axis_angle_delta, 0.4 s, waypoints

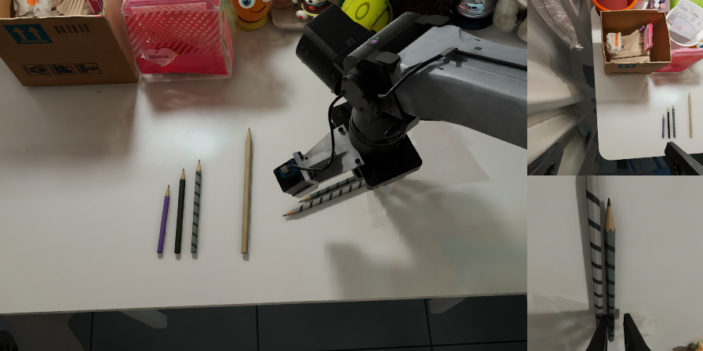R 270 -83 20, 0 0 -100, 91 41 0, 17. L 273 352 308, 47 -2 -88, -2 -100 1, 94. Camera 0 -5 709, 35 6 -93, 2 -100 -6

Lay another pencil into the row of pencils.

right position: 0.0 0.1 -0.7; rotation: -0.91 0.42 0.01 0.2; gripper: 1.6
left gripper: 9.5
